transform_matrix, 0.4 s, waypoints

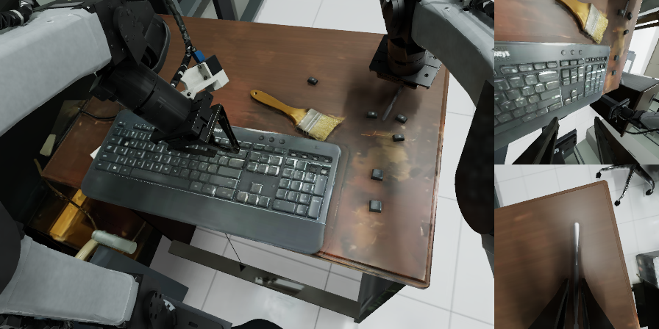R 537 -33 14, 38 -8 -92, -21 -98 0, 20. L 261 203 111, 6 -52 -86, 4 -85 52, 50. Camera 49 -1 547, 39 31 -87, 35 -92 -17
right matrix: 0.900 -0.211 0.381 0.537 -0.194 -0.978 -0.083 -0.033 0.390 0.001 -0.921 0.014; gripper: 0.020
left matrix: 0.998 0.040 0.056 0.261 0.063 -0.855 -0.516 0.203 0.028 0.518 -0.855 0.111; gripper: 0.050

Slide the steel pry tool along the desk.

right matrix: 0.911 -0.209 0.356 0.532 -0.191 -0.978 -0.085 -0.034 0.366 0.009 -0.931 0.010; gripper: 0.007
left matrix: 0.998 0.042 0.055 0.261 0.065 -0.854 -0.516 0.203 0.025 0.518 -0.855 0.111
